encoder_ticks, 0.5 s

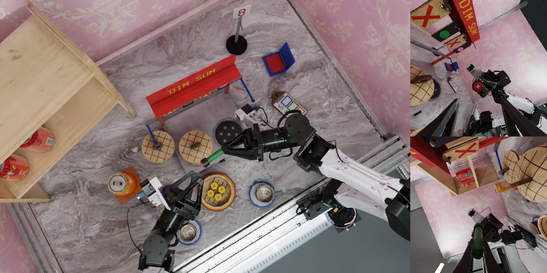R joints 19 68 30 30 -52 102, 268 -77 246, 34 94 -9, -33 3 -94, 14. L joints -37 75 18 64 25 -68, 243 36 245, 47 -87 13, -44 -10 89, 65. Camera 186 39 1144, 15 -9 -98, -51 -86 0
2263,2820,2387,2384,1462,3209,14,1631,2897,2253,2781,2331,1276,65

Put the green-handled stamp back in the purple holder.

2268,2820,2392,2388,1461,3210,0,1603,2962,2307,2803,2307,1271,64
